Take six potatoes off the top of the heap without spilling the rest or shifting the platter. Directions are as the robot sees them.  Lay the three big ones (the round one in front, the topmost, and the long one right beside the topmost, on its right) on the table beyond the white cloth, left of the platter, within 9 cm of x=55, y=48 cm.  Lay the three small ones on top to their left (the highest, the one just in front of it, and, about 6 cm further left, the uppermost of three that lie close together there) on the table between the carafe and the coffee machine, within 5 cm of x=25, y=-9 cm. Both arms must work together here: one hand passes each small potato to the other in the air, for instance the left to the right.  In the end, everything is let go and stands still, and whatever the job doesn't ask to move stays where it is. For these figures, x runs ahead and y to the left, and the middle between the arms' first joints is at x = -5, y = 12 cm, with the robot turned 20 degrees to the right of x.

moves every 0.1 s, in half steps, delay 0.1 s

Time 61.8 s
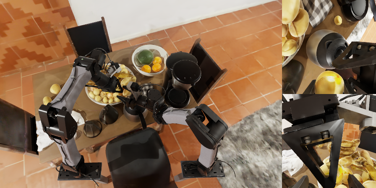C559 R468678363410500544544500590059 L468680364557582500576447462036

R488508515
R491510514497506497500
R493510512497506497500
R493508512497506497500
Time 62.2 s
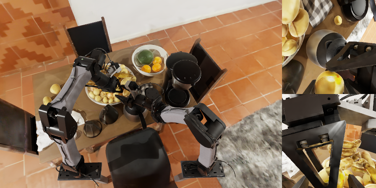C559 R466678364410500544544500590059 L468680364557582500576447462036

R498508512496506499500
R501508509
R504510508
R504508508
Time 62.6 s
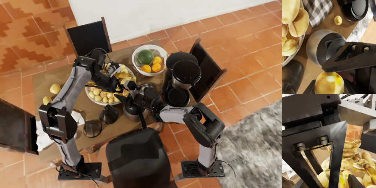C559 R465678365410501544544500590059 L468680364557582500576447462036

R502508507
R502508507
R502506505
R503504503
hold
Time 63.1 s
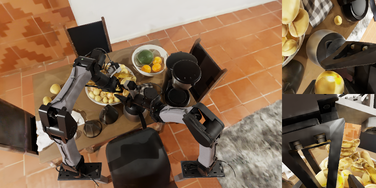C559 R465679366411501545545501589059 L468680364557582500576447462036

hold
hold
hold
R500500500500498500460
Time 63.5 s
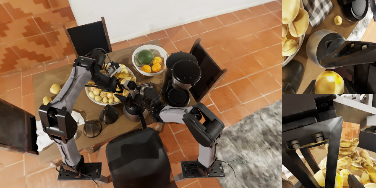C559 R466679366411502546546501589059 L468680364557582500576447462036

R500500500500498500460
R500500500500500500460
R502500501500500500460
R500500500500500500460
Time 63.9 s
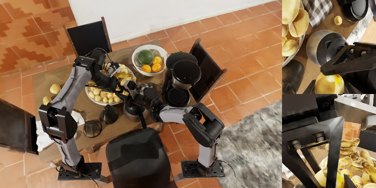C559 R466679366411502546546501589043 L468680364557582500576447462036

L498500499500500500516
L498500499500500500516
L500500500500500500514
hold
